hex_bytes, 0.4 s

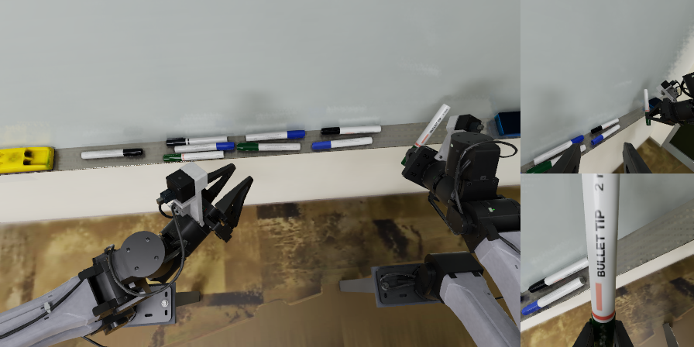R 306 709 255, -6 74 67, 89 34 -30, 17. L -43 568 168, 66 1 76, 73 -26 -63, 37. Camera 811, -1 96 29, 100 1 0

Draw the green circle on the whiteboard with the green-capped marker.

97A94B9486837E1DDCFFF7FC80180080080080095B
